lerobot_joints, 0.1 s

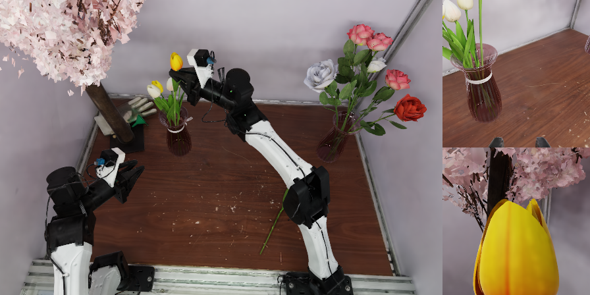R joints 36 128 126 14 -32 6, 467 145 435, 36 92 16, 93 -37 1, 2. L joints 17 38 40 -26 50 19, 250 245 291, 78 -57 -26, -59 -81 0, 25. Camera -91 4 959, 53 1 -85, 4 -100 1
{"right_j1.pos": 36.4, "right_j2.pos": 128.2, "right_j3.pos": 126.0, "right_j4.pos": 14.4, "right_j5.pos": -32.0, "right_j6.pos": 5.9, "right_grip.pos": 2, "left_j1.pos": 17.1, "left_j2.pos": 38.2, "left_j3.pos": 40.3, "left_j4.pos": -26.0, "left_j5.pos": 49.9, "left_j6.pos": 19.5, "left_grip.pos": 27}

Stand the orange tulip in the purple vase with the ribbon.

{"right_j1.pos": 37.3, "right_j2.pos": 128.5, "right_j3.pos": 121.9, "right_j4.pos": 19.5, "right_j5.pos": -26.9, "right_j6.pos": 4.5, "right_grip.pos": 0, "left_j1.pos": 17.1, "left_j2.pos": 38.8, "left_j3.pos": 40.1, "left_j4.pos": -25.6, "left_j5.pos": 49.8, "left_j6.pos": 19.4, "left_grip.pos": 28}
